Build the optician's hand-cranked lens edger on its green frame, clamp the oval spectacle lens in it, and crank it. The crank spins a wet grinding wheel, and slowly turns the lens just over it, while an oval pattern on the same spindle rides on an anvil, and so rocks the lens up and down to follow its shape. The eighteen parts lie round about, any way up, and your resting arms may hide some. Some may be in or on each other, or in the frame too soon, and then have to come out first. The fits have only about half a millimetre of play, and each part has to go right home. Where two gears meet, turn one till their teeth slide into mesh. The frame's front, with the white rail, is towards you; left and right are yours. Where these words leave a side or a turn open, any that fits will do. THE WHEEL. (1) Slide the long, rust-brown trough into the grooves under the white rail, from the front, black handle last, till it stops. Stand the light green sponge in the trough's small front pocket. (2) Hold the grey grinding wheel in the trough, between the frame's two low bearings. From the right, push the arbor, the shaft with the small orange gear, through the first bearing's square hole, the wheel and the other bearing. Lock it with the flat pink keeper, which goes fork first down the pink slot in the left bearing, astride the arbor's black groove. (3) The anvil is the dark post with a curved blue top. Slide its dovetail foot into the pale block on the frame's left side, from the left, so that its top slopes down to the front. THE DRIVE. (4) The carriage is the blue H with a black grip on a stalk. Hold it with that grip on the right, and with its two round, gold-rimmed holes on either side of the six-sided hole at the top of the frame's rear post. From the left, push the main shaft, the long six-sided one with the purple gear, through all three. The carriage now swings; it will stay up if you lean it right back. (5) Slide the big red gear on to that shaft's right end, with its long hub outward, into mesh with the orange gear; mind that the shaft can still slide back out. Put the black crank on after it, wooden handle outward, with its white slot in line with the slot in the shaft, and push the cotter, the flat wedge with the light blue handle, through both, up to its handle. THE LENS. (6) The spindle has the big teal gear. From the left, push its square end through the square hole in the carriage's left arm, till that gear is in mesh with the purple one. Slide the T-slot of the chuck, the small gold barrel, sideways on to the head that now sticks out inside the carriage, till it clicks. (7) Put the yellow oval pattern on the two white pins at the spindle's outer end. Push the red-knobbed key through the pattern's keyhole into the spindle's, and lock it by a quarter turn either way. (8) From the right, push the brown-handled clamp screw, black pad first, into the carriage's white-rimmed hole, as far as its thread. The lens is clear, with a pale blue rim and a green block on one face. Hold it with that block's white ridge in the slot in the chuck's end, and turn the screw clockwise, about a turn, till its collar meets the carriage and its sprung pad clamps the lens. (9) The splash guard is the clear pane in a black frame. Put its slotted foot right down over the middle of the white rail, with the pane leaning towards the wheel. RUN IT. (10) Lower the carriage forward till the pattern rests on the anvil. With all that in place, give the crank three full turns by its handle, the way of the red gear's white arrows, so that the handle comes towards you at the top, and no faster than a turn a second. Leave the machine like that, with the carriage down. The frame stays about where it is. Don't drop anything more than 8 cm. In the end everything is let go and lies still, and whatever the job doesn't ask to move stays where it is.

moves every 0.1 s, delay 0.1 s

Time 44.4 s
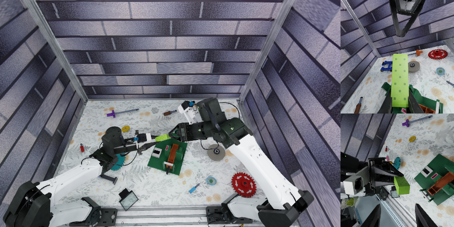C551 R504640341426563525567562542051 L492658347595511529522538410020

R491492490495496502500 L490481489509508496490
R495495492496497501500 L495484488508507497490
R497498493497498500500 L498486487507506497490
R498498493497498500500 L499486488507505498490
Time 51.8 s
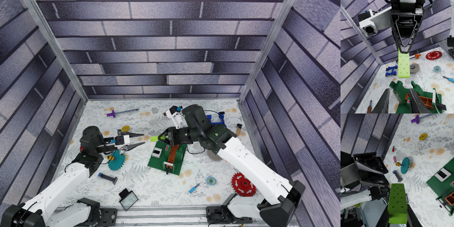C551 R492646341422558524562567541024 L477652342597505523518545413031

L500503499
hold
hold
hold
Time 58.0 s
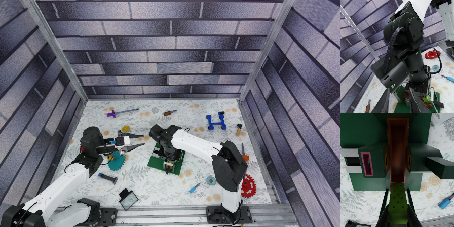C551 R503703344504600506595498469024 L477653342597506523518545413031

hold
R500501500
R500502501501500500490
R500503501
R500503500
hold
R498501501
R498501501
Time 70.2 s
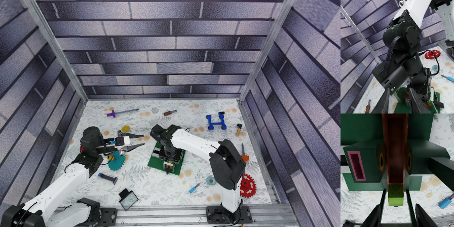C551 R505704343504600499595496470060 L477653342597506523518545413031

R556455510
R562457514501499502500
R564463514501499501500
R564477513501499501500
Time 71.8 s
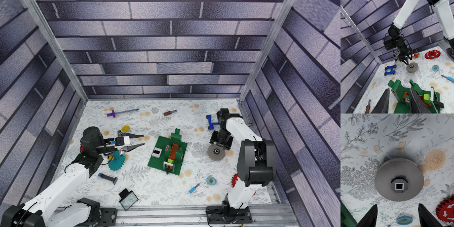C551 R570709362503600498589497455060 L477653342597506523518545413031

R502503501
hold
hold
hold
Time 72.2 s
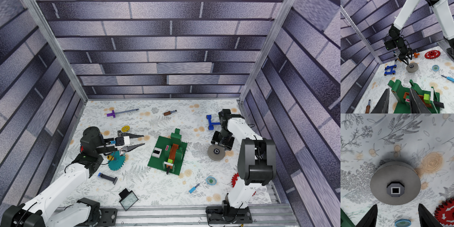C551 R571710363502600498589497455060 L477653342597506523518545413031

hold
hold
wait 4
R498505503502500500500
R496512505504500500500
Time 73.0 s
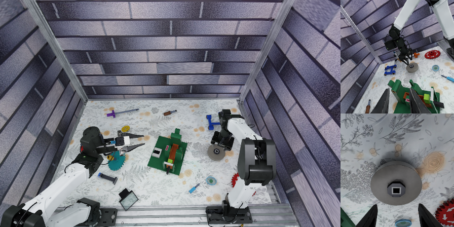C551 R570710362502600498589498455060 L477653342597506523518545413031

R496517504503501500500
R496516504
R497511506
R497511505
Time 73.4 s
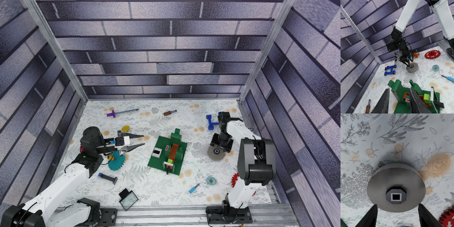C551 R570715362502600500589499455060 L477653342597506523518545413031

R498511503
R498512502
R498510502
R498510501499501500500
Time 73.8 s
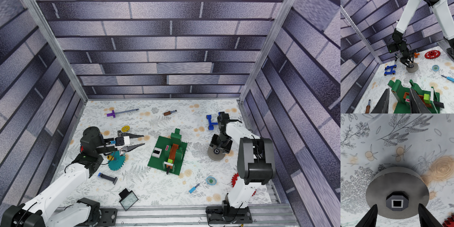C551 R570717363502600501589499455060 L477653342597506523518545413031

R497510499
R497510497498501500500
R497508498
R498505500
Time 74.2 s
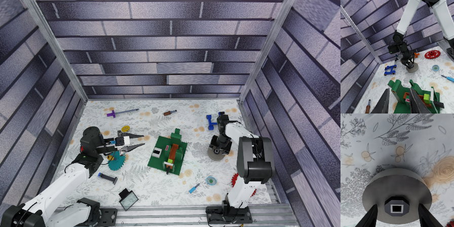C551 R570719362502600500589498455060 L477653342597506523518545413031

R498504501
R498503500
R498503500
R498503500
R498502500
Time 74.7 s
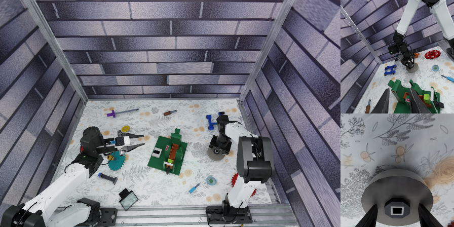C551 R570720362502600500589498455060 L477653342597506523518545413031

hold
hold
hold
hold
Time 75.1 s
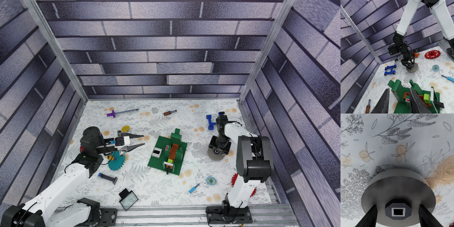C551 R569720362502600499589498454060 L477653342597506523518545413031

R501500500500500500460
R501500500500500500460
R501500500500500500460
R501500500500500500467
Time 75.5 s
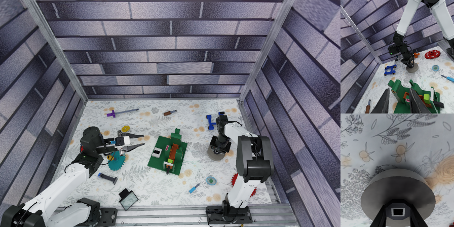C551 R569720362502600499589498454034 L477653342597506523518545413031

R501501500500500500467
R501500500500500500467
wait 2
R501492496498500500490
R500483492496500500490
R500476495
R499470498499500500490
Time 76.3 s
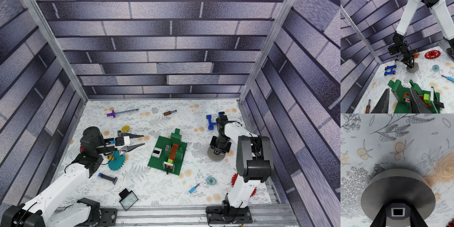C551 R569719360502600496589497454034 L477653342597506523518545413031

R500470504503500500490
R500471505504500500490
R500475505505500500490
R500479505505500500490
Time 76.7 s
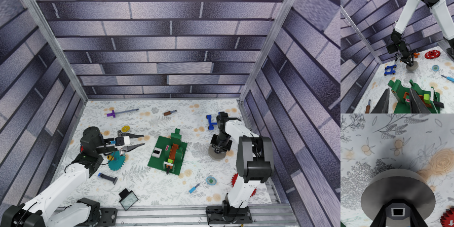C551 R569715361502600496589496454034 L477653342597506523518545413031

R500482504504500500490
R500484503504500500490
R500484504504500500490
R500484504504500500490
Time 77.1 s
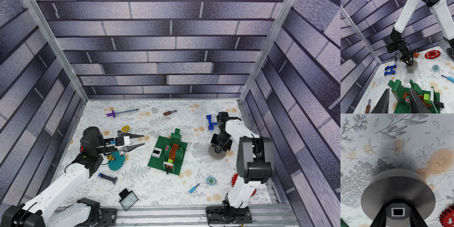C551 R569714361502600496589497454034 L477653342597506523518545413031

R500485504504500500490
R500490503
R500496501
hold
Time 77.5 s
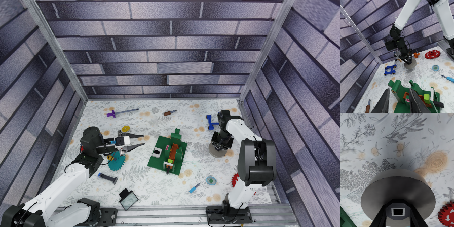C551 R569710362502600500589498454034 L477653342597506523518545413031

hold
hold
hold
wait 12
R488490502506490504490 L501508510487489502516
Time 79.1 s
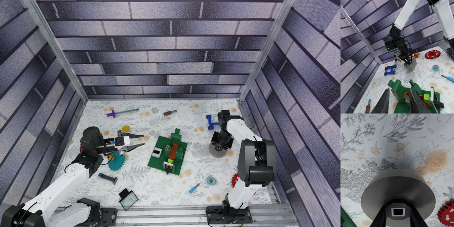C551 R569710362502600499589498454034 L477653342597506523518545413031

R476479505513480509490 L502515521475477504516
R459461507523468513490 L505518526465467505509
R446447507532460516490 L507514526462462506500
R442447505536457517490 L508508524462460506500
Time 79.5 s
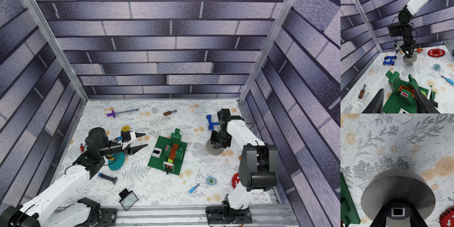C551 R561701364491598515596513476034 L481659346590519539535522409046

R442454505536456518490 L507506523462459506500
R444463505535456517490 L506509521461459507500
R443466505536456517490 L506514519460460507500
R441463504538456518490 L505515516460460508500
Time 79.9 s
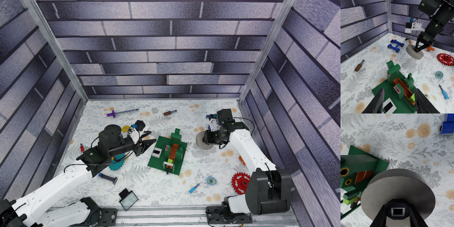C551 R545689363465587535593530521034 L488659351572542555562494422046

R439458504540455519490 L505514512461461508500
R440454504542455520490 L506510511463464508500
R440453502543455520490 L506508508465466508500
R443457499542457520490 L505507506469470507500
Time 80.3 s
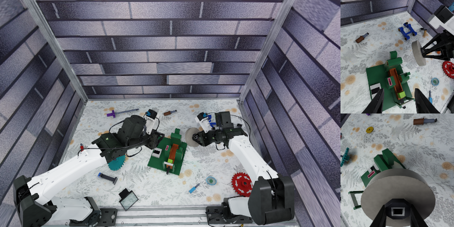C551 R530681363437567539571531563034 L495660356551567554584476451046

R444461497541458519490 L505507502472474507500
R450471497536462518490 L503506501477479506500
R456482496532466516490 L503504501481482506500
R464490495526471514490 L504501503487487504500
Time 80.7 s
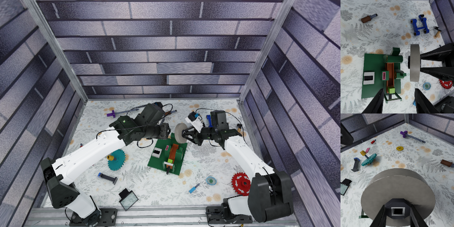C551 R516674363416545530541516590034 L499660359538580546592470476046

R470493493522475512490 L506498504492491502500
R476493494517480510490 L502500501496495502500
R481495494513485508490 L499500499498497502500
R487493494510489507490 L498501498499498502500
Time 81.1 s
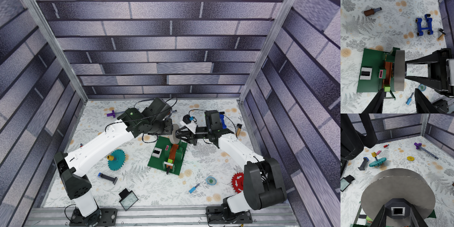C551 R510676362409537520525508597034 L501660360535583543594469484046

R491491494508492506490
R493491494507493506490
R494492494506494505490
R494493494505494505490
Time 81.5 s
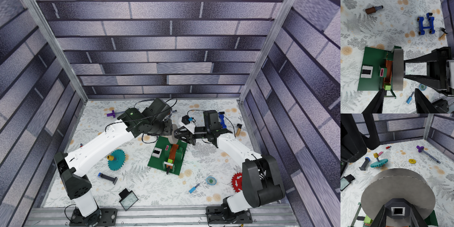C551 R509676362408535519522505597034 L501660360534584543594470485046

R494493494504494504490
R495495494504495504490
R496498495502497503490
R498500497
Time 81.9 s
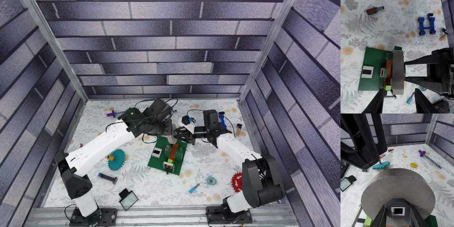C551 R508674361406531516518502598034 L501660360533584544595471486046

hold
hold
hold
hold
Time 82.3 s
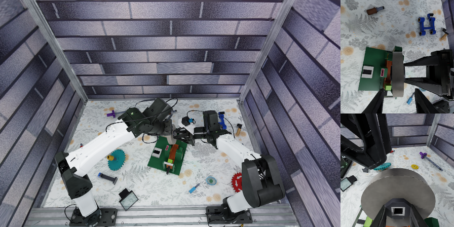C551 R508674361406530516517501599034 L501660360533584544595471486046

hold
L504505504501500499500
L508510508502499499500
L509516510
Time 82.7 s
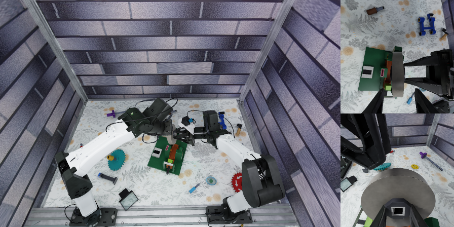C551 R508674361406530516517502599034 L501659361533583544594470486046

L509521509
L506520507
L505516507
L504513507
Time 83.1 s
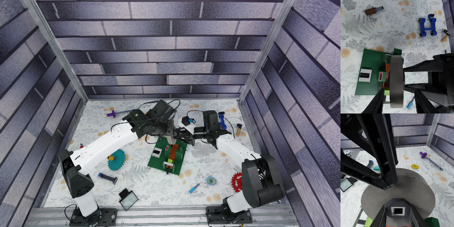C551 R508674361406530516517502598034 L503664363533583545594470486046

L503513507
L502513506
L501514506499500502500
L500515506
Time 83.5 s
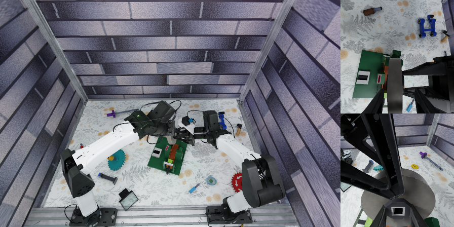C551 R508674361406530516517502598034 L504666364533583545594470486046

L499516506
L499512504
L498509503
L498507503
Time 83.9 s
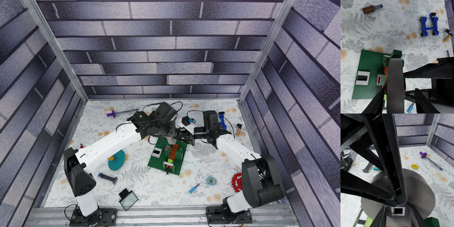C551 R508674361406530516517502598034 L505668364532584544595471486046

L498506503
L498507502
L498507502
L498506502
